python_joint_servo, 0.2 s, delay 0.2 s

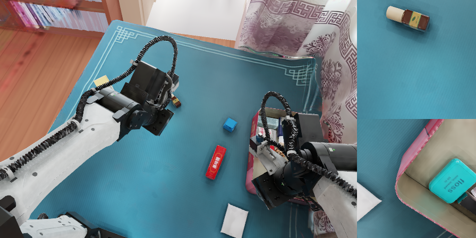R joints 14 87 65 -68 0 -29, 248 -168 111, 0 0 -100, 69 -72 0, 63. L joints -13 86 59 -36 -3 6, 348 160 114, 45 -5 -89, -29 -95 -9, 54. Camera 94 18 699, 40 13 -91, 30 -95 0
right.servo_j([0.245, 1.518, 1.130, -1.185, 0.002, -0.515])
right.gripper.move(0.063)
left.servo_j([-0.222, 1.496, 1.023, -0.630, -0.047, 0.113])
left.gripper.move(0.054)

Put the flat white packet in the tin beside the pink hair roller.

right.servo_j([0.332, 1.440, 1.089, -1.241, 0.032, -0.612])
right.gripper.move(0.069)
left.servo_j([-0.046, 1.615, 1.222, -0.855, 0.042, 0.406])
left.gripper.move(0.062)
